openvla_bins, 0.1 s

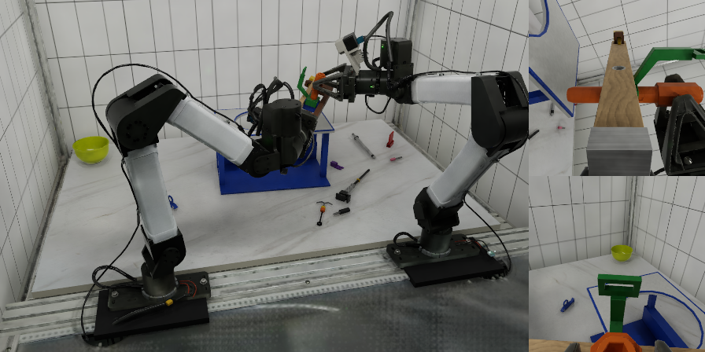R 132 -227 1150, -97 -6 25, 25 -51 82, 42. L 94 -131 1099, 30 -46 83, 24 -81 -54, 24. Camera 685, 0 -87 -49

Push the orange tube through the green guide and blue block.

128 128 128 124 132 123 118 128 128 128 128 128 128 0
